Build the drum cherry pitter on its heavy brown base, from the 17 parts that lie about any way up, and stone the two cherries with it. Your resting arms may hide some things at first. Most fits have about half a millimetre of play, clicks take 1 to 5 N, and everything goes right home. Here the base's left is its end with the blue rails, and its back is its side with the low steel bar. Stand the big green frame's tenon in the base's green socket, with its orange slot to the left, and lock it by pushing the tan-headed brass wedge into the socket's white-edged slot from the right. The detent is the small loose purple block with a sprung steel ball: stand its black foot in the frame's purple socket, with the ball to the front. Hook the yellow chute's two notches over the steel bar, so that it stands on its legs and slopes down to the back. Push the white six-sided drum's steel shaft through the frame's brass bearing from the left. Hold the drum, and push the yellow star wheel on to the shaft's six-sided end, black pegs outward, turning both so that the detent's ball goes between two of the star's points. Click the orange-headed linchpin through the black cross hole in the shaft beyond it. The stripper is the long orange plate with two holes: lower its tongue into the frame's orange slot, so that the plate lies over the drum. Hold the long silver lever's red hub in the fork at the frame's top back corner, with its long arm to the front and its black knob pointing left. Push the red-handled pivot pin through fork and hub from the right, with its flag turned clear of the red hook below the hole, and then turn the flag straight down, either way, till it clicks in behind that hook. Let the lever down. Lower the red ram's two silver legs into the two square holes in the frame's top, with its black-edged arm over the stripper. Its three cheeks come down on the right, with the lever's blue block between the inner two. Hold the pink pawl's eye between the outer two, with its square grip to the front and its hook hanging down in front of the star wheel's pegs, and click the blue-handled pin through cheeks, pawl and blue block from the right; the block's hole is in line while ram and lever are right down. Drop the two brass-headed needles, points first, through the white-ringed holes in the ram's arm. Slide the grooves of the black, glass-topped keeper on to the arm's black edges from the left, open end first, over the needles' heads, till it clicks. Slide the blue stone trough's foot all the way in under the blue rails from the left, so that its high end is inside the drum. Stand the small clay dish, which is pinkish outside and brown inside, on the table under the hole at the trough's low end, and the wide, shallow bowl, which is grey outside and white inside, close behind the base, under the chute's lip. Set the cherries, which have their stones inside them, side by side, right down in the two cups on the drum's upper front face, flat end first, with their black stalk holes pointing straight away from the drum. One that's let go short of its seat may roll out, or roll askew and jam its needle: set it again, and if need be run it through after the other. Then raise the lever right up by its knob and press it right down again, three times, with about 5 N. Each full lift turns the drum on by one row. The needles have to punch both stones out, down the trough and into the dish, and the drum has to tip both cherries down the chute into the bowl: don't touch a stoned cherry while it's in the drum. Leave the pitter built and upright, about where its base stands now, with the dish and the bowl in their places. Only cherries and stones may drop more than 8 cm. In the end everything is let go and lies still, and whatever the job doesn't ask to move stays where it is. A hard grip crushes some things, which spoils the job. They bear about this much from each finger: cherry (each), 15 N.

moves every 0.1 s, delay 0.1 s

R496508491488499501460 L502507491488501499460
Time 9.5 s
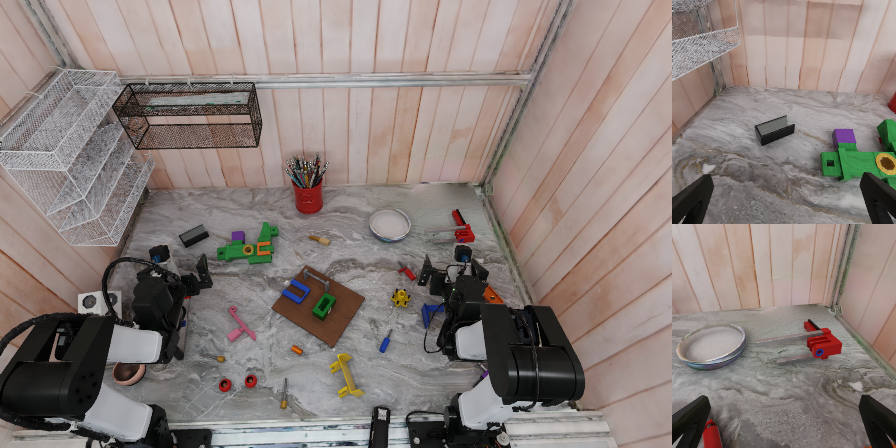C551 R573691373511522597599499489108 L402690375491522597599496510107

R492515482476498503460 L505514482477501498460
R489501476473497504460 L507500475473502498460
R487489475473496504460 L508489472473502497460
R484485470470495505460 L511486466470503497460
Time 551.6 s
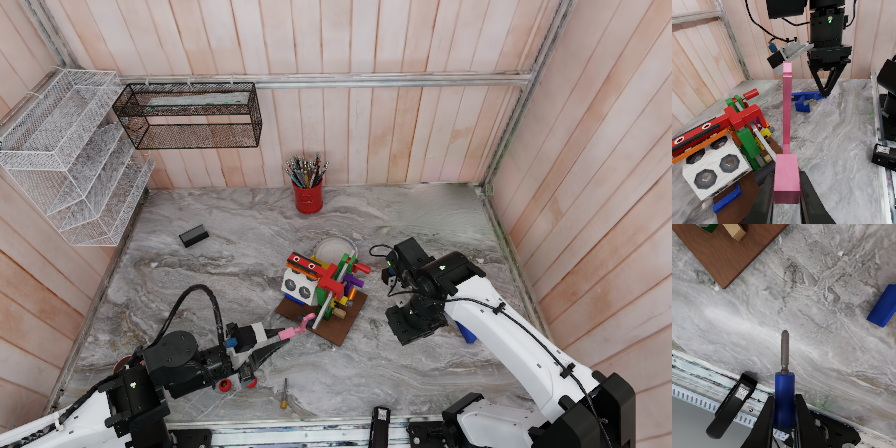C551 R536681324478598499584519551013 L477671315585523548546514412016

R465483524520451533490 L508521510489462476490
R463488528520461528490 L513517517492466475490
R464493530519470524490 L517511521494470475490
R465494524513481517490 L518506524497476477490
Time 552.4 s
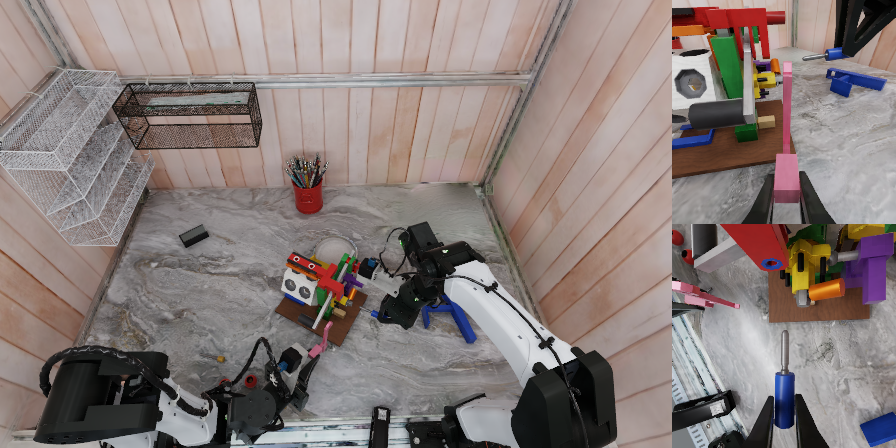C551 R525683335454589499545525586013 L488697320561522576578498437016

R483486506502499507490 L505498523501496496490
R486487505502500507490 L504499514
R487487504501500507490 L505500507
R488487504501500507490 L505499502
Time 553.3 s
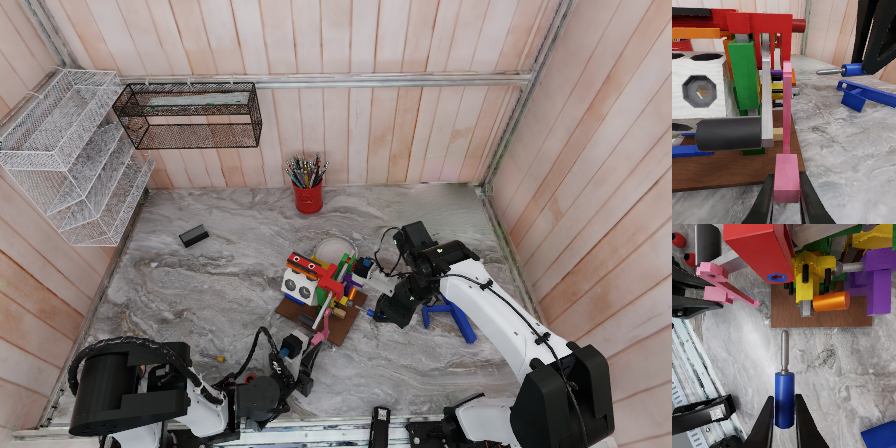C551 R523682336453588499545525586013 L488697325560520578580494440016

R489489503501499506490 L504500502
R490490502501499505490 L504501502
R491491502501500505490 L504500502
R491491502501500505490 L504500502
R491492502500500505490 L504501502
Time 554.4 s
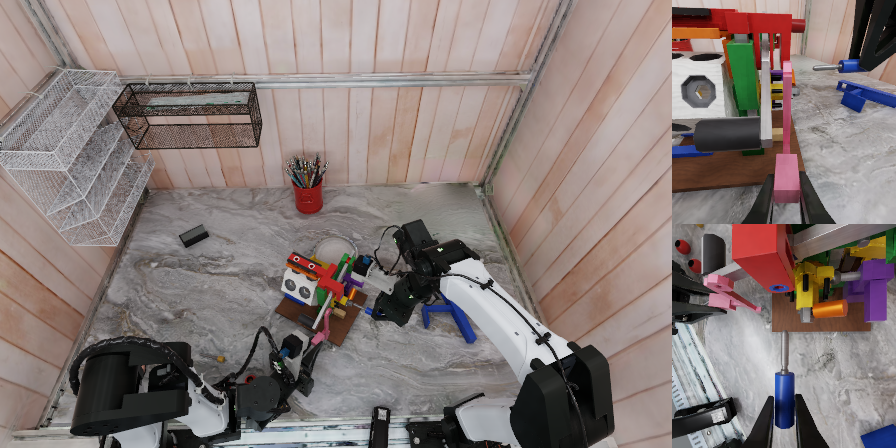C551 R523681336452588500545525586013 L489697326560520578580494440016

R492492501500499504490 L502500502
R492492501500499504490 L501500502
R492493501500499504490
R493494500500499504490
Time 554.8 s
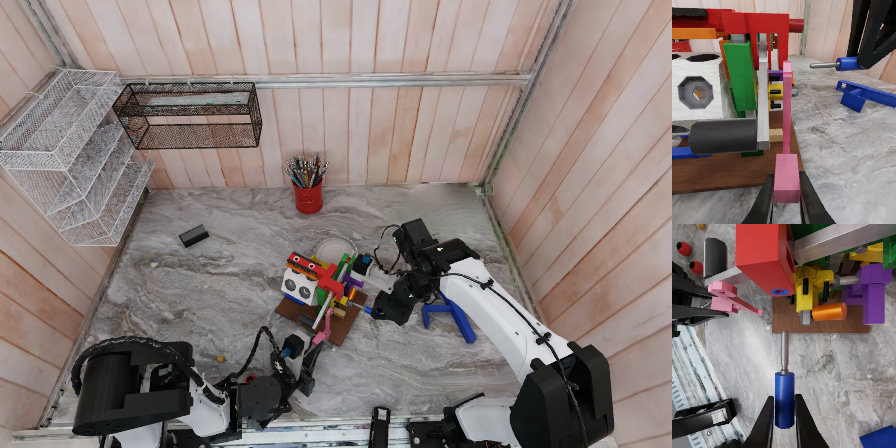C551 R522680337451587500544525586013 L489697326560519578580494440016

R494495499500500503490
R494496499500500503490
R495496500500500503490
R495496500500500503490
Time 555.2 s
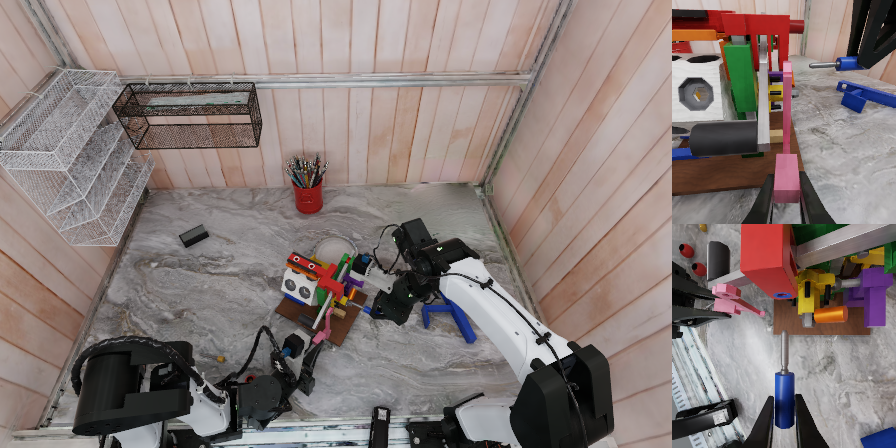C551 R522680337451587500544525586013 L489697326560519578580495440016

R495496500500500503490
R495496500500500503490
R495496500500500503490
R495496500500499503490
R496496500
R497496501
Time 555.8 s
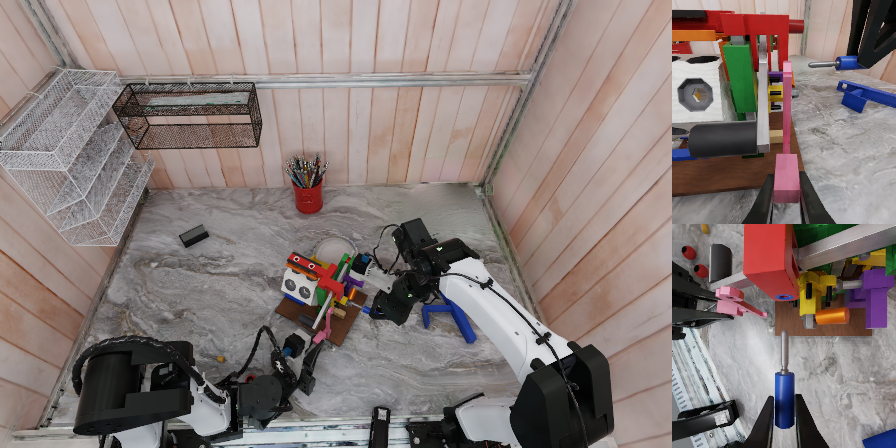C551 R521680336450586500544526586013 L489697326559519578580495440016

R498497501
R498497501
R498497501
R498497501
R495497504501500502490 L501501504
R492497506 L502501507
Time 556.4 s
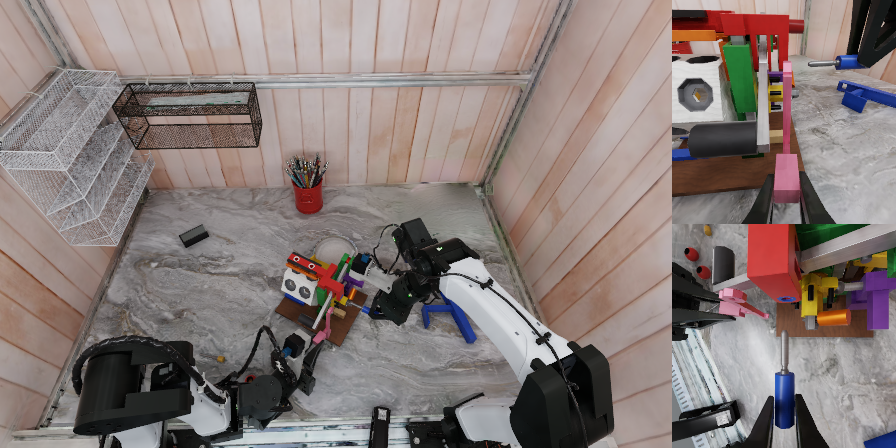C551 R521680336449586500544526586013 L489697326559519578580495440016

R489497507 L503501509
R490498507501501502490 L503500506
R493498505 L503500506501501500490
R497497504 L503500506
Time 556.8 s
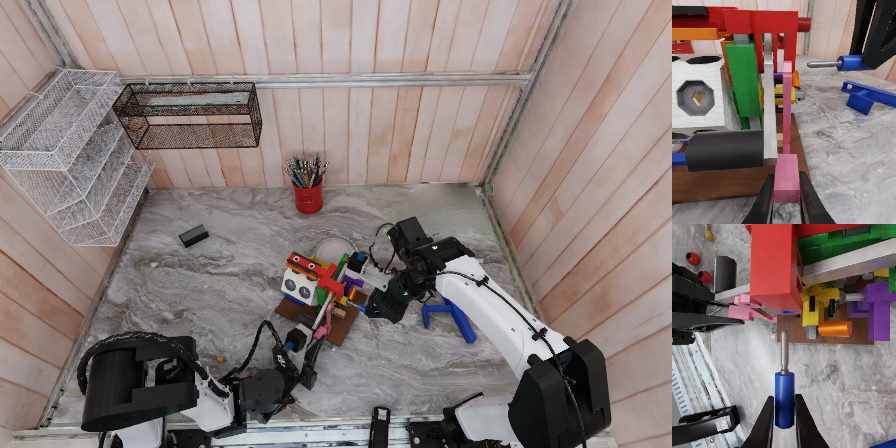C551 R519680338448586500544526586013 L490697329559520578581496441016

R498498503 L503499507
R498498502 L503497506
R498498502 L503495503
R498498502 L503496500
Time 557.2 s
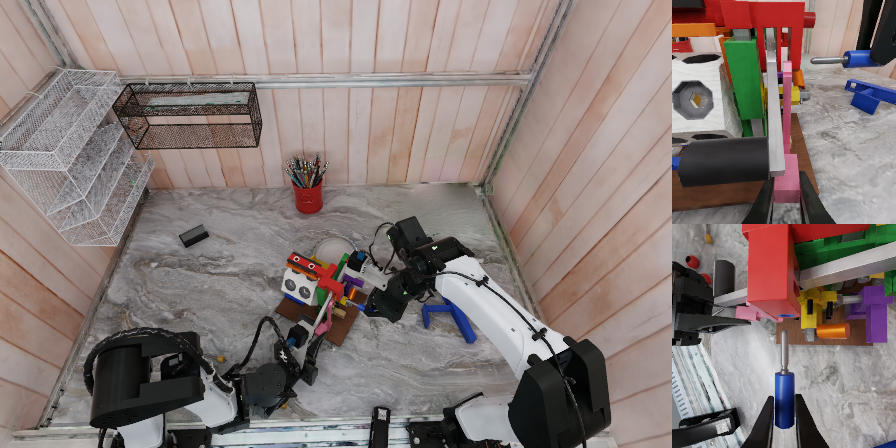C551 R519680338448585500544526586013 L490698332558520579581496441016

R498498502 L502497499
R498498502 L502497499
R498498502 L501497499
R498499501 L501497499
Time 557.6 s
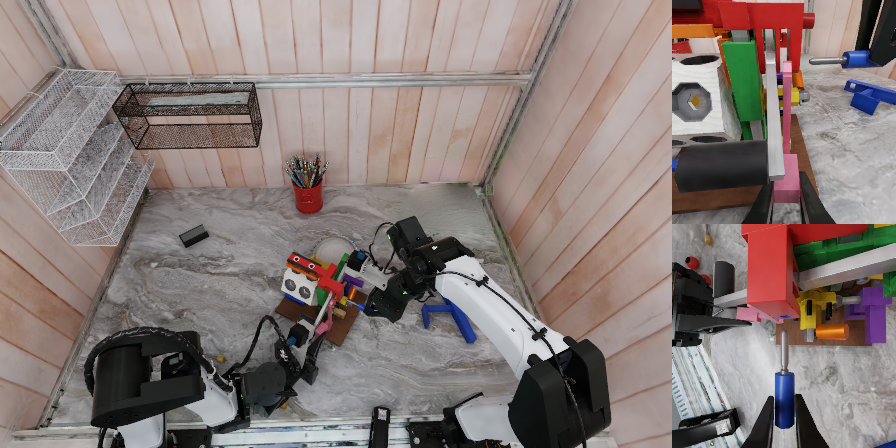C551 R518679338448585501544526586013 L490698332559520578580496441016

R499499501 L501496499
L501496499
L501496499
L501497499
L501496499
L501497499
L501497499
L501497499
L501497499
L501497499
L501497499
L501497499
L501497499
L501497499
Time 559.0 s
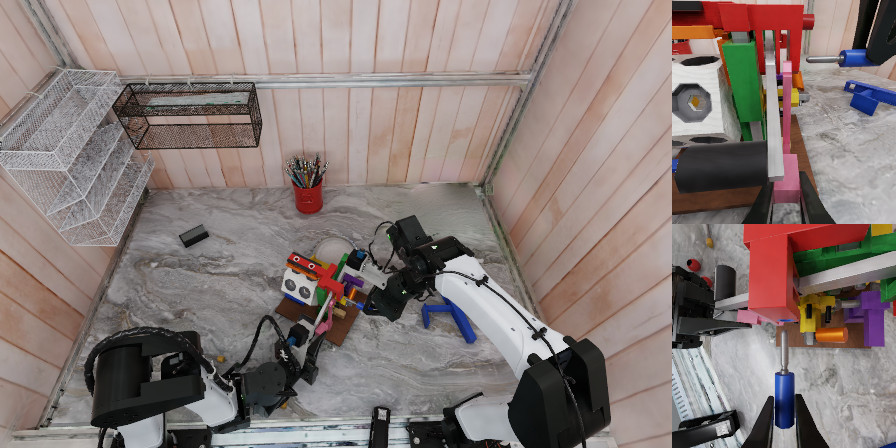C551 R518679338447585501544526586013 L490698332559520578580496441016

L501498499
hold
hold
hold
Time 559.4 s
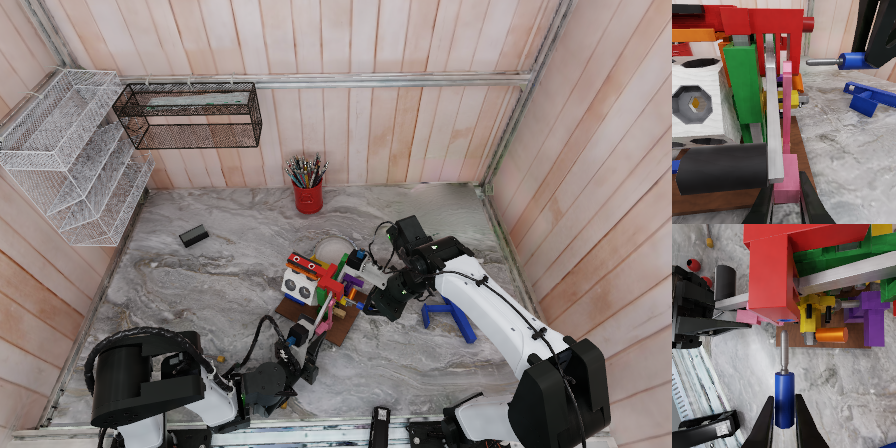C551 R518679338447585501544526586013 L490697332559519578580496441016

hold
L501499502501500499490
L503499504
L502500504501499499490
L501500504
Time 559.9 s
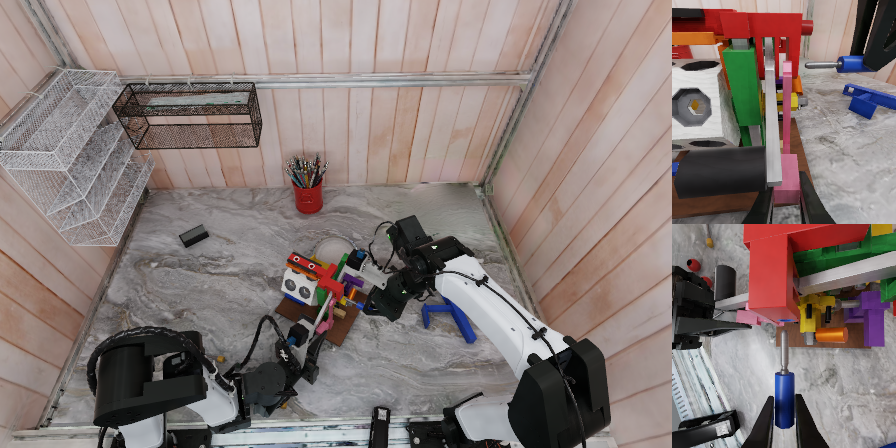C551 R518679338447585501544526586013 L491697332559518579580496440016

L499500504
L499500503
L499500503
L499500503
L499500503
L499500503
L500500503
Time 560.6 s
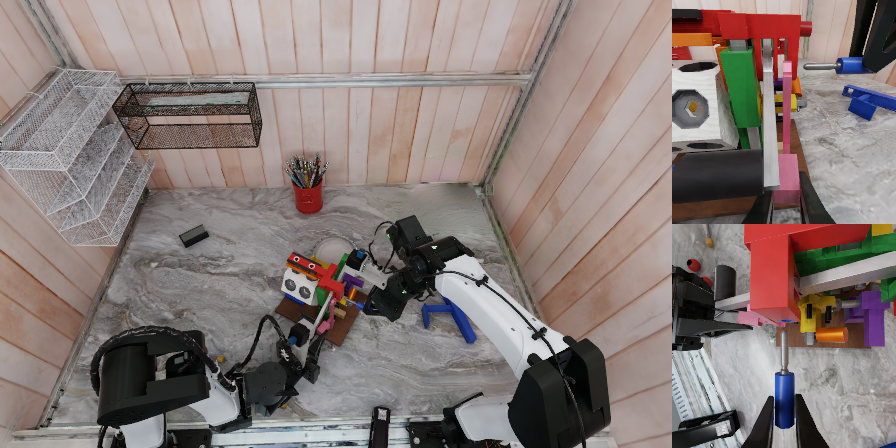C551 R518679338447585501544526586013 L491697332559518578580496440016

L499500502
L499500502
hold
hold
L499500502
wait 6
L496501503500498501490
L493501506499496501490
L490501508499495501490
L488501509499494501490
L487501509499493501490
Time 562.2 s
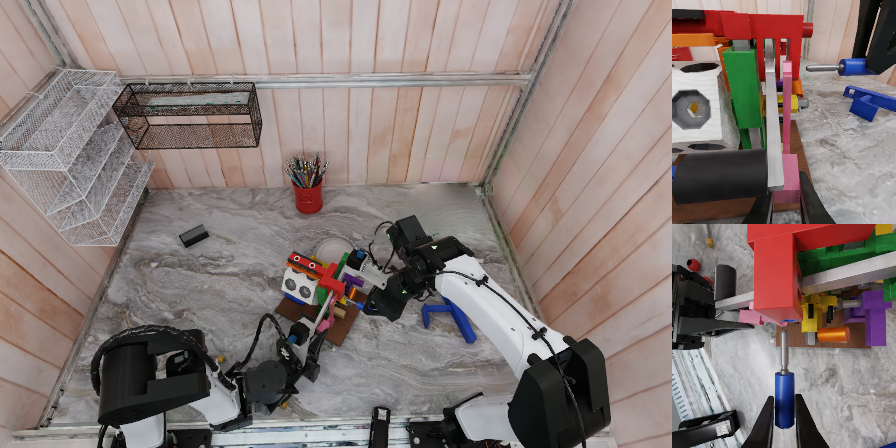C551 R518679338447585501544526586013 L491697333559518579580496441016

L486501510499492501490
L488500507499493500490
L488500506499493500490
L491500504499492500490
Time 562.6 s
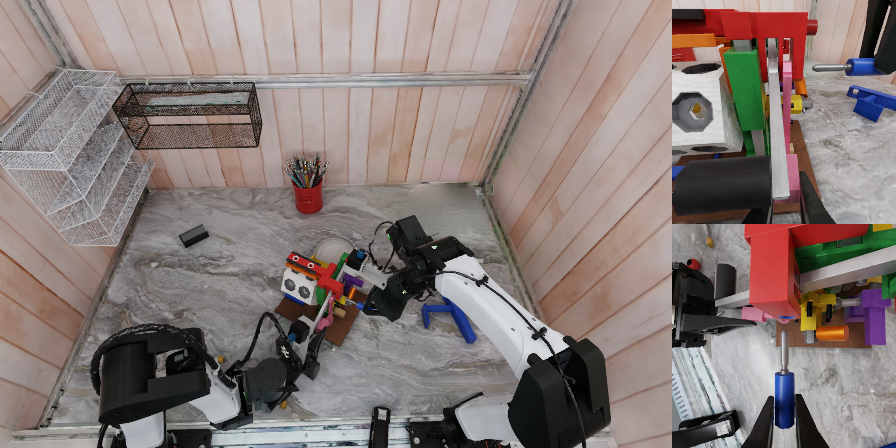C551 R518679338447585501544526586013 L491697334558518579581496442016

L494500503499490500490
L494500503499490500490
L495501501499490500490
L496503499499491501490
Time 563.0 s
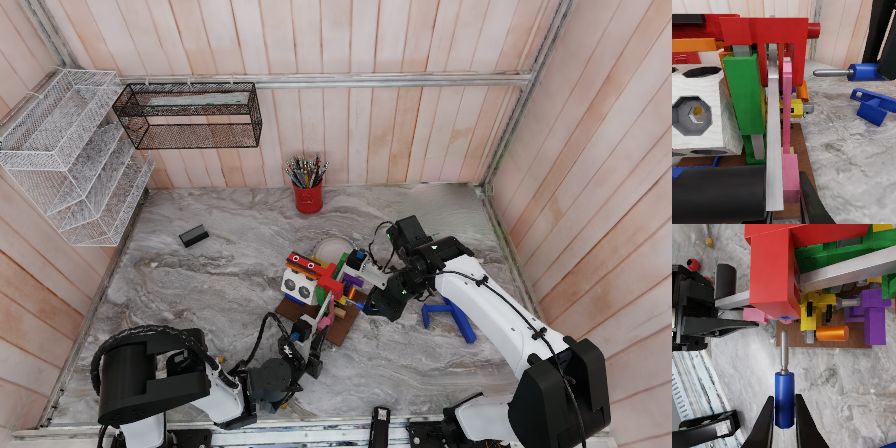C551 R518679338447585501544526586013 L492696334555518582583496445016

L498503497499491501490
L499504496499494501490
L499505495499497501490
L498506495
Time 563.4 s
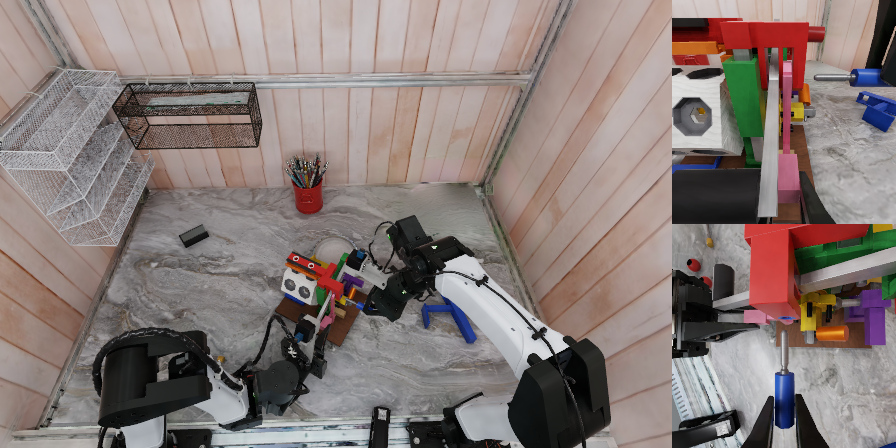C551 R518679338447585501544526586013 L492696334551518584586496449016

L497505495
L497505496
L497504496
L498504495
L498504496
L497504496
L497504496
L497504496
L498504496
L498504495
L498504496
L497504496
L498504496
L497504496
L498504496
L497504496
L498504495
L498504496
L497504496
L497504496
L498504496
L498504496
L497504495
L498504496
R498500501 L499504498
R496500502 L500504500
R494500504499501499490 L502504501
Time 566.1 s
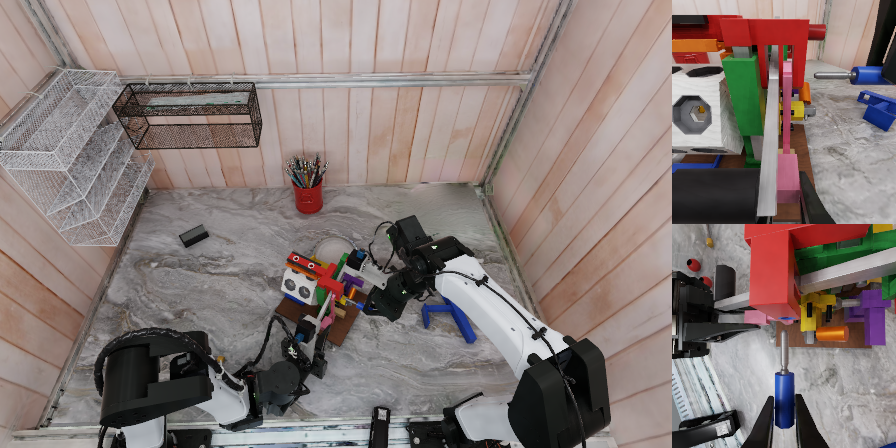C551 R518679338447585501544526586013 L493696334551518584586496449016

R492499504 L503504502
R494499503 L503504503
R497500502 L503504503500500500490
L502504501
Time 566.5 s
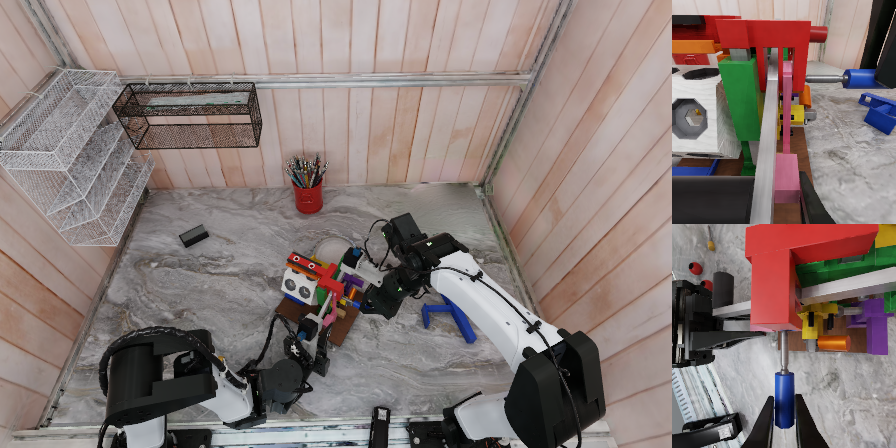C551 R516679339447585500544528585013 L494696336550517585586496450016

L501503500
hold
hold
hold
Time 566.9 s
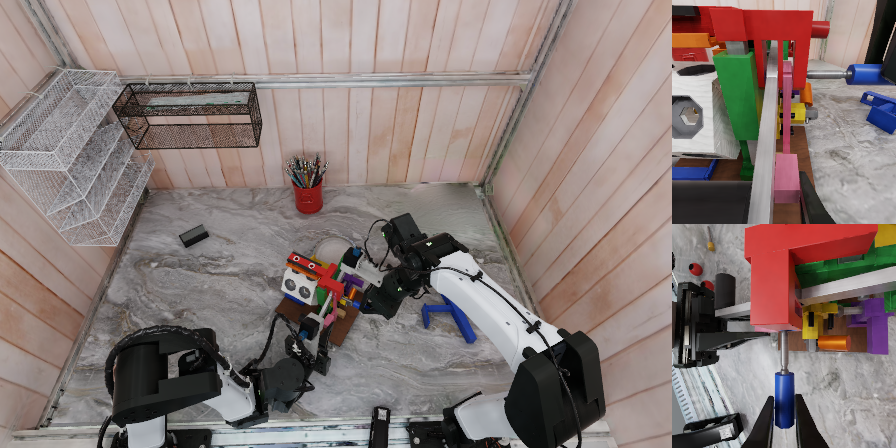C551 R516679339448585500545528585013 L494697336550518585587496450016

R500500502 L501500498
hold
hold
hold
